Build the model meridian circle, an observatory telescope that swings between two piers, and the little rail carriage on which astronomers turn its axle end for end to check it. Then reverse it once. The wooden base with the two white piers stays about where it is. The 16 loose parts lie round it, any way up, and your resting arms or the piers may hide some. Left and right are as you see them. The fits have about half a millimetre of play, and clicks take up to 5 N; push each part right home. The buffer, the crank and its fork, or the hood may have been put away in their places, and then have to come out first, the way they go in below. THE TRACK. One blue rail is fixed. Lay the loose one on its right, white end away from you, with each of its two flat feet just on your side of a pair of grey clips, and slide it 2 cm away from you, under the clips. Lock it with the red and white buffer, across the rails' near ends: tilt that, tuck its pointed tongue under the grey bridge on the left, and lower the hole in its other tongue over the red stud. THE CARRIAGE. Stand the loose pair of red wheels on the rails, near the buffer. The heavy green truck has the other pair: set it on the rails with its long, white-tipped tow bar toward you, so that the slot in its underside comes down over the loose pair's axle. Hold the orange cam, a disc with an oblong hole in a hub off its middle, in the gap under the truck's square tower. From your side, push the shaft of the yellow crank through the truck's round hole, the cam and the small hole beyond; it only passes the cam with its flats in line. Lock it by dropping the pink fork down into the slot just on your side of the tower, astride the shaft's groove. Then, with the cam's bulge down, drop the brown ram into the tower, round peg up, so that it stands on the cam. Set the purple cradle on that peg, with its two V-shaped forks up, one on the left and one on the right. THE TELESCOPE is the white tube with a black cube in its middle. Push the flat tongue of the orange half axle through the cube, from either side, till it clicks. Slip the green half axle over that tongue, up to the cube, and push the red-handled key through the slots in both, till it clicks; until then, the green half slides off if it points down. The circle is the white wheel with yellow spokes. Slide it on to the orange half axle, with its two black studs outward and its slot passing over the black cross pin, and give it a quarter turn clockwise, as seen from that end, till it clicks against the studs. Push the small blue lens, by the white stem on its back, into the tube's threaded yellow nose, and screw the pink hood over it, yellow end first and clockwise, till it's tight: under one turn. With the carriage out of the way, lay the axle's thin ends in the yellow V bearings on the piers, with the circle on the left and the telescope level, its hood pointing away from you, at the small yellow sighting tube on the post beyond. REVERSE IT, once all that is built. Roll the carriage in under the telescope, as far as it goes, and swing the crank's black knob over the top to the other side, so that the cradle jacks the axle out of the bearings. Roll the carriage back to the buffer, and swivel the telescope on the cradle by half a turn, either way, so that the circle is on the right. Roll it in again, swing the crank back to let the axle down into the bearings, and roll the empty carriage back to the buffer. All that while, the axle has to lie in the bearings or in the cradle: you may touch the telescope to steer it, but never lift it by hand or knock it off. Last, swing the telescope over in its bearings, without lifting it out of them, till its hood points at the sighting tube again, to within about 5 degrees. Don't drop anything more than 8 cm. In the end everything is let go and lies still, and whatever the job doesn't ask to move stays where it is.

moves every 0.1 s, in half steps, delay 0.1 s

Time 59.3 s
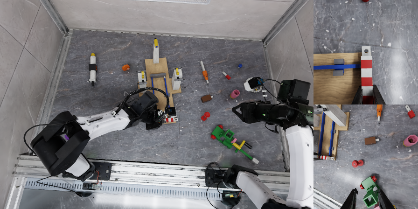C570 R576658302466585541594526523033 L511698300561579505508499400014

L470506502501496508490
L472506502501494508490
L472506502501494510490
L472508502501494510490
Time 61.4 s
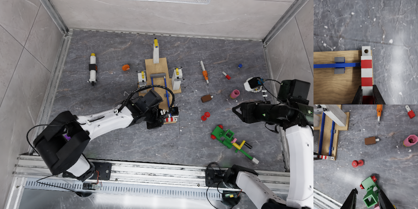C570 R576658302466585541594526523033 L510698300553584504508500400014

L477522494497496512490
L477522494497496512490
L490508499500496498490
L502492504503498484490
L502492502503496482490
L504490502501496480490
L508488497501496486490
L512484493499498490490
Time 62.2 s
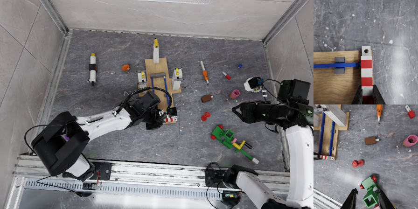C570 R576658302466585541594526523033 L510699300557582506508501400014

L510484495499498492490
L510484495499498492490
L508484497499498492490
L508484499499498492490
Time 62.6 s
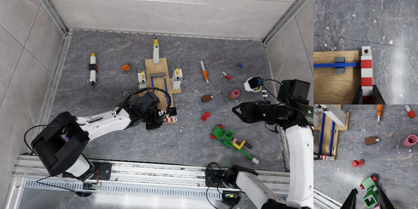C570 R576658302466585541594526523033 L510699300558581506509501400014

L508484499499498492490
L508484497499498492490
L508484497501498492490
L508484499502500494490
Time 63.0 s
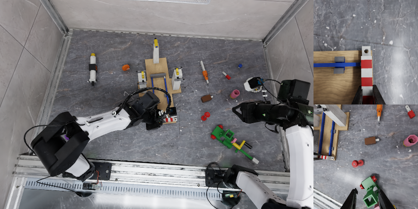C570 R576658302466585541594526523033 L510699300558581506510500401014

L508484499
L508484499
L508484499
L508486501
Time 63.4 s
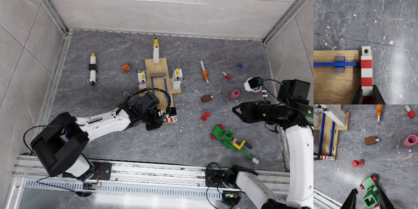C570 R576658302466585541594526523033 L510699300558581507511500401014

L508486501
L506486502
L506486502
L506488502
L506492502
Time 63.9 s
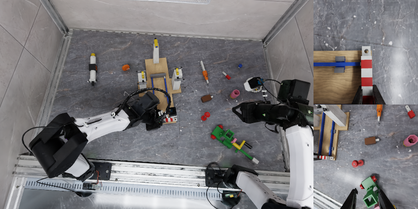C570 R576658302466585541594526523033 L510698300558581507511501401014

L506494502
L506494502
L506494502
L506494502
L506494502
L506494502
L506494504
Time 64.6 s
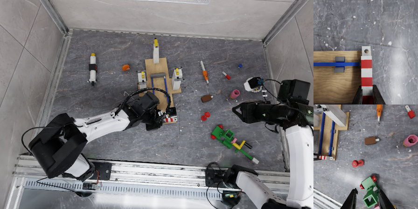C570 R576658302466585541594526523033 L510698300558581507511501401014

L506496504
L506494504
L506496504
L504496504
L504498504
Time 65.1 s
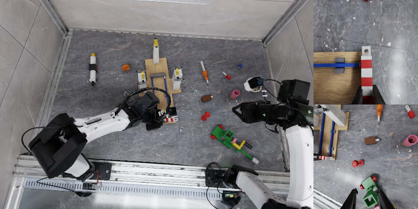C570 R576658302466585541594526523033 L510697300559581506510500401014

L502498504
hold
L504500502
L506500500500502498490
L506498500
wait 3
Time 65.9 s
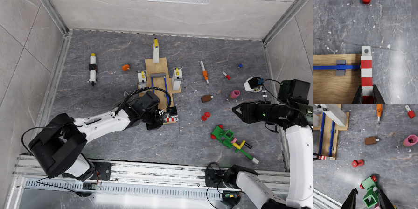C570 R576658302466585541594526523033 L511696300560580506510501400014

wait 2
L500504500
L500504500
L498504500
L498504500
L498504500
L498504500
L500504498
L498508500
L498510500
L494516500
L494522498
L492522497498498504490
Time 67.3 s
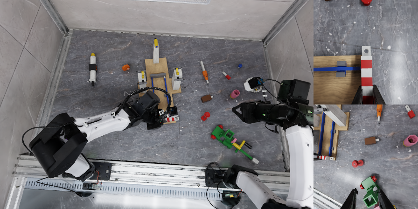C570 R576658302466585541594526523033 L512696300561579507509501400014

L490522495
L487520493
L488520495
L487520493496498504490
L487520493496498504490
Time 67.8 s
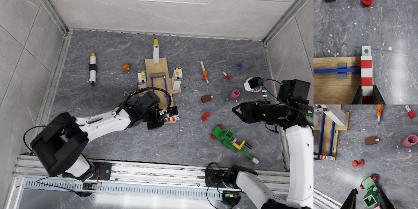C570 R576658302466585541594526523033 L512697300561579507509502400014

L487518493
L492514497
L496506500
L496504500
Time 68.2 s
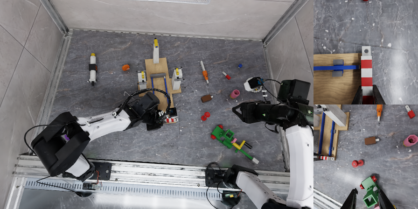C570 R576658302466585541594526523033 L511699300560580506509500400014

L496504500
L496504500
L496504500
L496504500
L496504500
L496504500
L496504500
L496504500
L496504500
L496504502
L494504504
L494504506
L493504509
L494504506
L494504504
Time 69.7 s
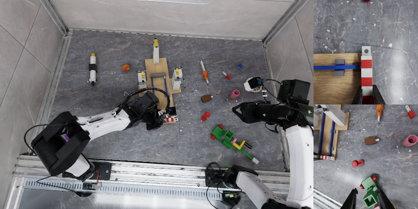C570 R576658302466585541594526523033 L511698300561579506510500400014

L492504503
L488504501
L484504501
L480504499
L476506498503500508490
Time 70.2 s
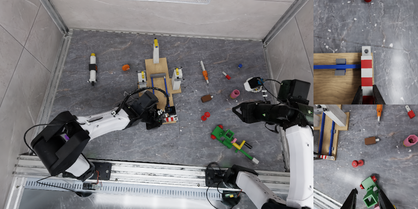C570 R576658302466585541594526523033 L511698301562578505510499401014

L474506496503500510490
L474506496503500510490
L474506496501498510490
L476506496501498510490
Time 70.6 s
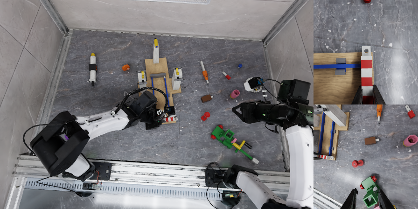C570 R576658302466585541594526523033 L510698301563578505509499400014

L478506496501498510490
L477508494499500516490
L477512494499500520490
L479514491498500524490
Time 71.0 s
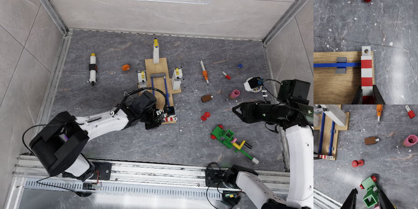C570 R576658302466585541594526523033 L510698301562578506509500400014

L481514491496500528490
L483516491496500528490
L485518489494500528490
L487518491496500524490
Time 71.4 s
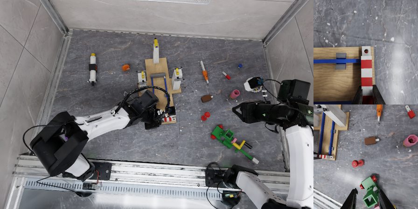C570 R576658302466585541594526523033 L508699301556583505510500400014

L485518493497500520490
L485518493499500518490
L485518493499500516490
L487516493497500514490
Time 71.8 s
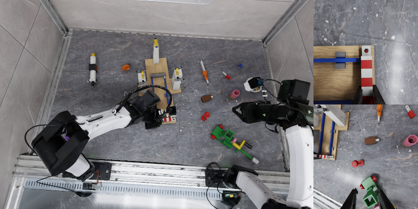C570 R576658302466585541594526523033 L508699301553585505510500401014

L489516493497500514490
L489516493497500512490
L489514493497500508490
L490514495496500506490
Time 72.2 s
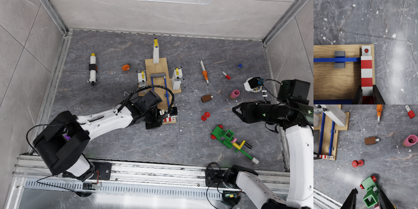C570 R576658302466585541594526523033 L508699300550586505510501400014

L491514493496500504490
L491514491496500504490
L491514491496500504490
L491514491496500504490
L491514493496500504490
L491514493496500504490
L491512493496500504490
L496504494498500500490
L498496500502500494490
L496496502
L496498502502500496490
L496498506500500498490
L497498508
L500498506
L504498504500500500490
L506498502
L506498500
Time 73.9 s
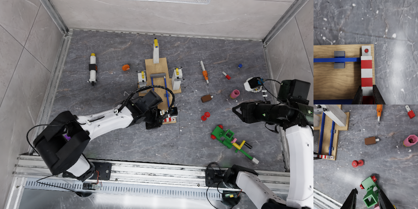C570 R576658302466585541594526523033 L508699300549587505510501400014

L504498498500500500490
L502498496
L500498500500498502490
L496498502
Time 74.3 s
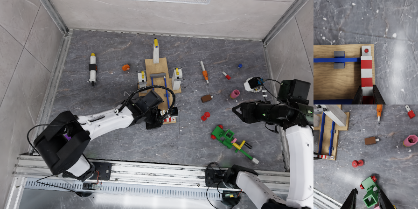C570 R576658302466585541594526523033 L508700300549587506510501400014

L498498504
hold
L498502500496500502490
L494508498496498504490
